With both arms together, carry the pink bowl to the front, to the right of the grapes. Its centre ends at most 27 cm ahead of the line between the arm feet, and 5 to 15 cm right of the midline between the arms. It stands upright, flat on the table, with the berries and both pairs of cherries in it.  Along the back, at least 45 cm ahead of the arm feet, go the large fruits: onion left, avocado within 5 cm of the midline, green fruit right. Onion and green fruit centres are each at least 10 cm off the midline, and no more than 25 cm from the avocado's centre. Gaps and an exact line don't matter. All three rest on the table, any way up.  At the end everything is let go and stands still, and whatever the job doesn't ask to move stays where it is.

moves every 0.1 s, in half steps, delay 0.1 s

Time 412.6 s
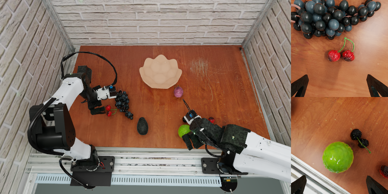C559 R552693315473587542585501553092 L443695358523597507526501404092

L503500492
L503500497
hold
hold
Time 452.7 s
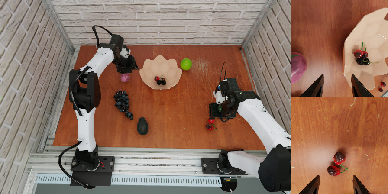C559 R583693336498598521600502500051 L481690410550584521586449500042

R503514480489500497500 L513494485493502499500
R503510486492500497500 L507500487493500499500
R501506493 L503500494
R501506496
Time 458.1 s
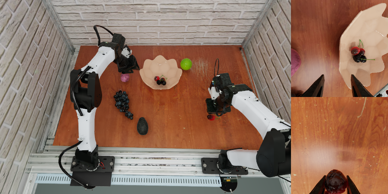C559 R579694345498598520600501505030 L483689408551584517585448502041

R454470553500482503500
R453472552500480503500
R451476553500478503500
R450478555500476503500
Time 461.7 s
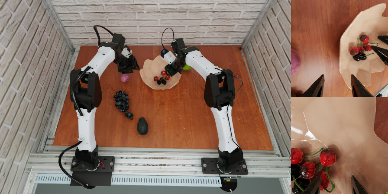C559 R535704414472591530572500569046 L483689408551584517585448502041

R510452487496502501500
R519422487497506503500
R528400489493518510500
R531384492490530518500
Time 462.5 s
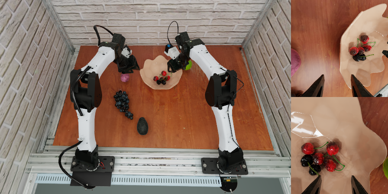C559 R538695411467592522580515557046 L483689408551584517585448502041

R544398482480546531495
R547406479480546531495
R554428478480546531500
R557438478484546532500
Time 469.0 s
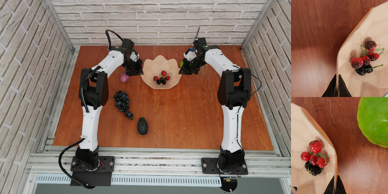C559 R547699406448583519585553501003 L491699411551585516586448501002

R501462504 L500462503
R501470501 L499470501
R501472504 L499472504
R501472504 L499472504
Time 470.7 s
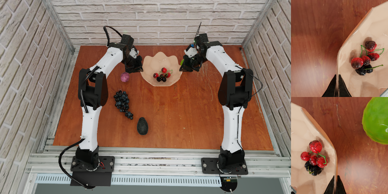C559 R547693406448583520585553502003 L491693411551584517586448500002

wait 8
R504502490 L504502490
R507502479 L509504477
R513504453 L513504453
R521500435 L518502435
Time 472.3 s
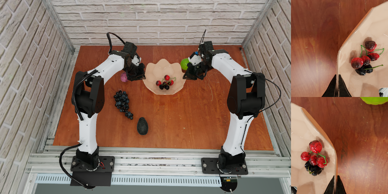C559 R551693391448584519585553500003 L495694396552584515585448500002

R525506425 L522504422
R525508425 L521506421
R525508423 L522506420
R525508423 L522506420
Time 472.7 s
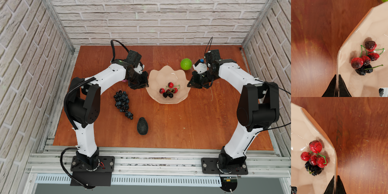C559 R555693377449583520585552500003 L500693383552584516585448499002

R525510423 L521508418
R524510421 L519510417
R524512421 L519510417
R525514420 L521512415
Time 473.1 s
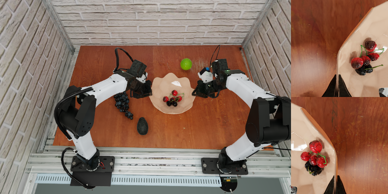C559 R560692364449583521585553500003 L504692369552584517585448498002

R524514418 L519512414
R524514415 L519514411
R521528421 L517528417496496501500
R519540428 L515540424496496501500
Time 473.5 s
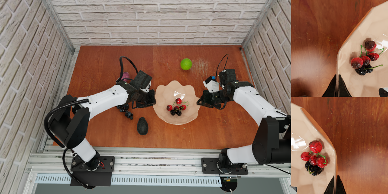C559 R564692350448582523585553501003 L508692356552584519585448497002

R513552453 L508552448496496501500
R507554476 L502554470496496501500
R501544496 L497546491
R501538501 L496540499
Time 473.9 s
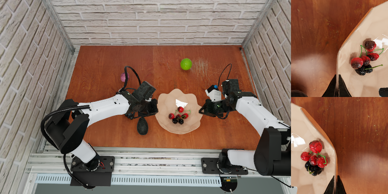C559 R565697342448583522585553501003 L510697348552584518585448498002

R503532503 L497534497
R503528500 L497532497
R504526499496498499538 L499528496496498501539
R504526496496500499538 L499528496496498501539
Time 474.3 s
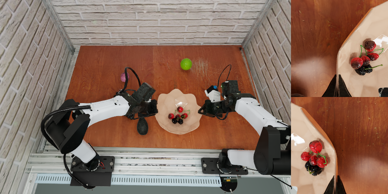C559 R566698343448582523584554501010 L510698348552583520585448498010

R500526492493494499522 L496530493494498503523
R495526483493490499500 L492534491494500506500
R495522483493490499500 L490532490493500507500
R495512486496490499500 L493526493494500506500
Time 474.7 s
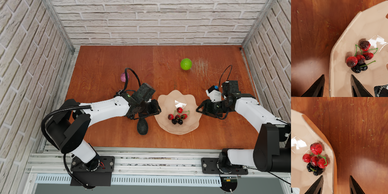C559 R566700344448582524584554498040 L510699349553583520585447499040

R503496489499492499500 L490506493
R510482487 L485486493
R520460486 L475462488
R530436488 L465440484
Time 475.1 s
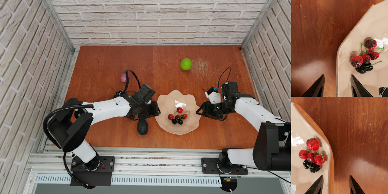C559 R567701342448583520585553500040 L509701347551584518586448500040

R533414490 L459420484
R528408486 L458414485
R520410478 L461412488
R516412473497496506500 L466408488
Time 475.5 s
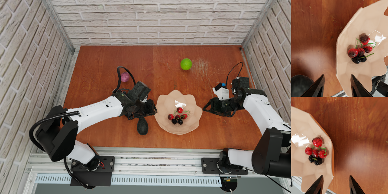C559 R574691342450584523586551500040 L504691345552584518585447501040

R510414473496496507540 L469412488500504503540
R506418475496496507540 L470418487500504503540
R497440477496496507521 L475444488500504503520
R492462480496498507500 L480466491
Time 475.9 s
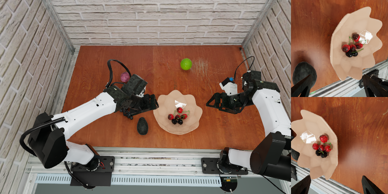C559 R577680341450584522586551501079 L502680344552583518585447501080

R489480483496498507500 L485480493
R492482489500500506500 L490480496
R492482494503500506500 L494478500
R493482496503500506500 L494476503
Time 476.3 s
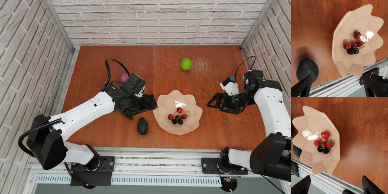C559 R577678339450584520586551500079 L500679343551585516586448501080

R494482497 L496476504
R497486500 L497482503
R499492501 L500490500
R499496501
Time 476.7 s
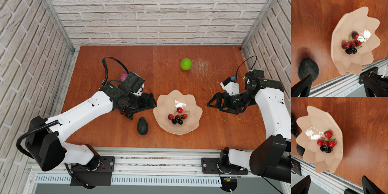C559 R576676338448583520585553501079 L499676344552584518585448500080

hold
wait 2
L497514489503498506500
L493526476504496510500
L483540466511488523500
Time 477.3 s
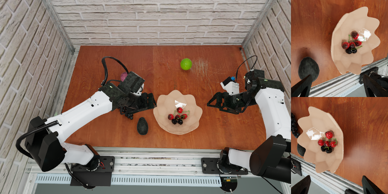C559 R576676338447583521584554501079 L499676343551584518586448499080

L478552457514482534500
L475554463519474543500
L466556471522468548500
L458560477525464551500
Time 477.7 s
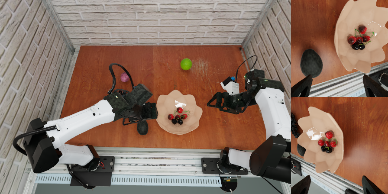C559 R576676339447583521584554501079 L500680335540588525591460497080

L451566478523462555500
L446566482522462554500
L448556487522466548500
L451540492522470540500
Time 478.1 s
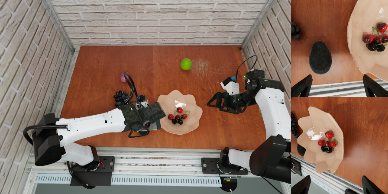C559 R576676339447583521584553501079 L498687329516592536598481503080

L459526498519476531500
L463520500518480524500
L469516500514484520500
L472516497513486519500
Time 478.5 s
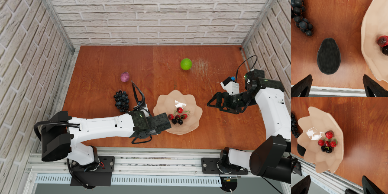C559 R576676339447583521584553501079 L496690326504591542599491510080

L472518494511488520500
L472520494511490520500
L473516495511490517500
L473512501510492516500
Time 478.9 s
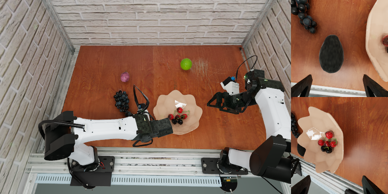C559 R576676339447583521584553501079 L495692325499590544599495513080

L473510504510494516500
L474510505508494514500
L474510505508496514500
L476510504508496514500
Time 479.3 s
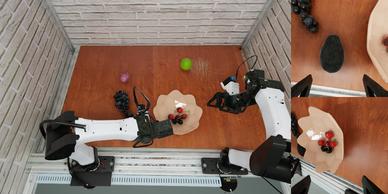C559 R576676339447583521584554501079 L495692324498589545599495515080

L477508503507498513500
L482508501504498510500
L486506500501498507500
L489506500
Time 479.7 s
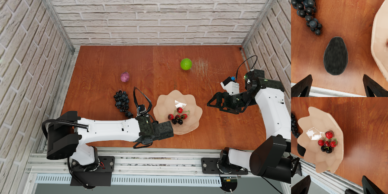C559 R576676339447583521584554501079 L493693325493587548599499516080

L493506499
L496504499
hold
hold
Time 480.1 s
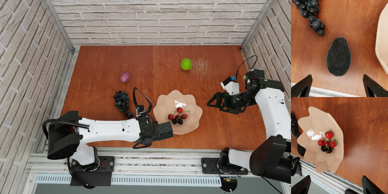C559 R576676339447583521584554501079 L492693325491587548599501517080

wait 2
L500514506500504500500
L498528510500508500500
L500550520499514499500
L507560533500520497500
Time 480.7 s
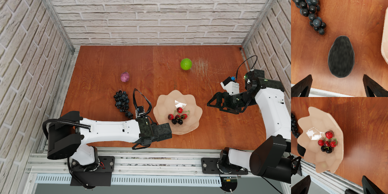C559 R576676339447583521584554501079 L490696325490587548599503515080

L515558538501516493500
L524552538502514490500
L528538531502510490500
L528526526500508489500
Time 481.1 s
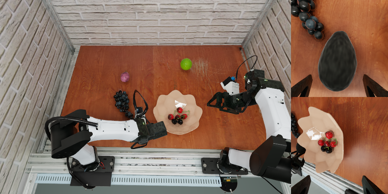C559 R576676339447583521584554501079 L488706329491587548599505510080

L527514516500506489495
L521506510499504490495
L518502504499504493494
L516502504497502494494
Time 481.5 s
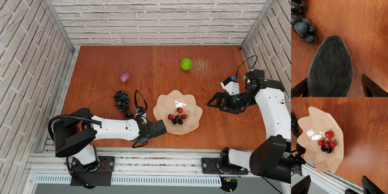C559 R576676339447583521584554501079 L489708332494587549600503508075

L514502503497502494494
L514500503497502494494
L511500503497502494494
L510498502499502496494
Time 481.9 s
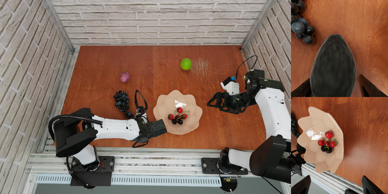C559 R576676339448583521584553501079 L490709332495587549600502508066

L507498501500500497494
L506498500500500497494
L503498500500500500494
L503498500500500500494
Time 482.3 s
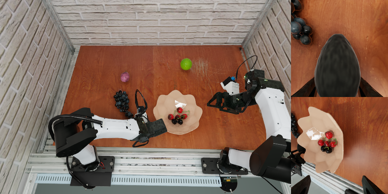C559 R576676339448583521585553501079 L491709332496587548600501507057

L501498501500500500494
L501498501500500500494
L501498501500500500494
L501498501500500500494
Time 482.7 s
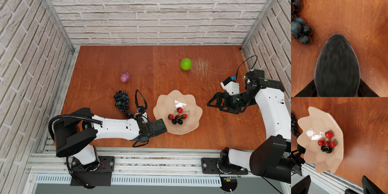C559 R576676339448583521585553501079 L491709332496588548600501507051

L501498501500500500494
L500498500500500500494
L499500501500500500495
L497500500500500500507
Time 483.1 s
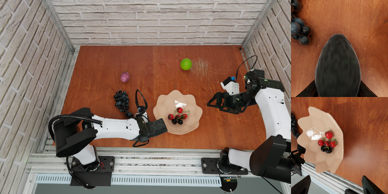C559 R576676339448583521585553501079 L491709332496587548600500507048

L497490500
L499480499
L500458500
L500438500
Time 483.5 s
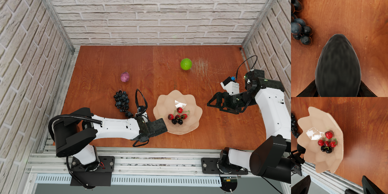C559 R576676339448583521585553501079 L491708332495588548600501507048

L500428500
L494428497
L490454496
L486476494
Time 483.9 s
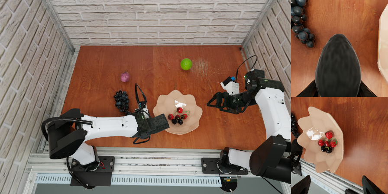C559 R576676339448583521585553501079 L493698333498587549600499507048

L487490496
L492492497
L496492499
L497492500
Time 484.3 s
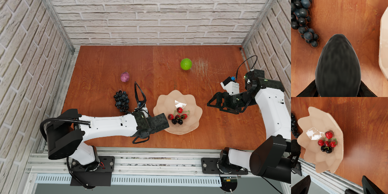C559 R576676339448583521585553501079 L491697332495588548600501507048

L497492500
L499494499
hold
hold
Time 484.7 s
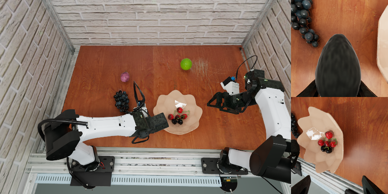C559 R576676339448583521585553501079 L491696332497588548600500507048

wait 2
L501486513
L504472524501502501500
L511450543500506500500
L518436553501510499500
L520436564500512500500
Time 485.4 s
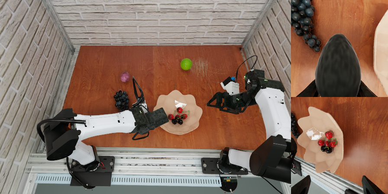C559 R576676339448583521585553501079 L491692337496587549600500507048

L519444565499516501500
L520460572499518504500
L523476575497518506500
L529490578496520507500
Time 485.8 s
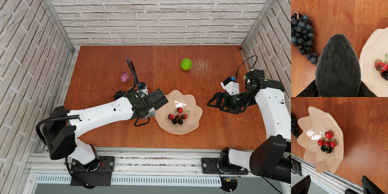C559 R576676339448583521585553501079 L493682348499587550600499504048

L532496581496520504500
L533498585499522501500
L537502590500522500500
L541506594501522499500
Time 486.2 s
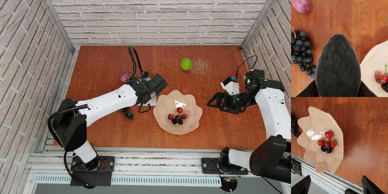C559 R576676339448583521585553501079 L495681361499588547600502497048

L546508595501522496500
L546512595503520494500
L543514595503520494500
L543520595503520494500
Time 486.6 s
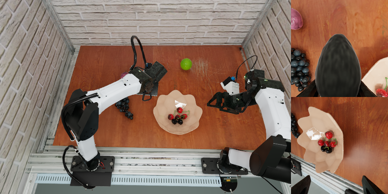C559 R576676339448583521585553501079 L498682374502589546599503490048

L544524597506520494500
L544532594506520494500
L543534592506520494500
L543538592504518493500
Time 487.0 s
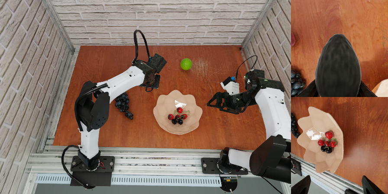C559 R576676339448583521585553501079 L501687387505589544598503483048

L541540594506518492500
L540544592506516492500
L540546590507516493500
L539550585507516493500
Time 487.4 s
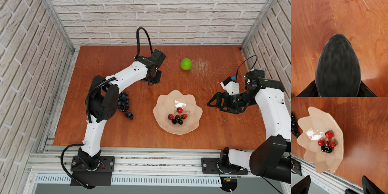C559 R576676339448583521585553501079 L505695400508590543597503477048

L537554581507516493500
L530554565507512493500
L528550551507508493500
L522538534507506493500
